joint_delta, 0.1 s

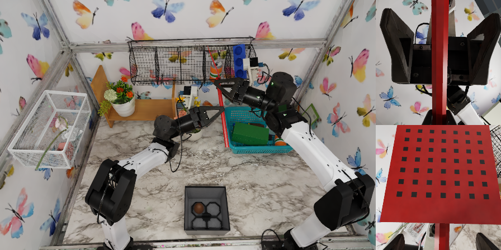R joints 21 92 92 5 -45 52, 407 -48 448, 46 89 6, 59 -25 -77, 68. L joints -32 103 71 66 45 -84, 344 -48 399, 13 -91 38, -58 24 78, 12. Camera -132 63 886, 65 -1 -76, -2 -100 -1

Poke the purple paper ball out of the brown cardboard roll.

R500500501500500500458 L500500500500500500488
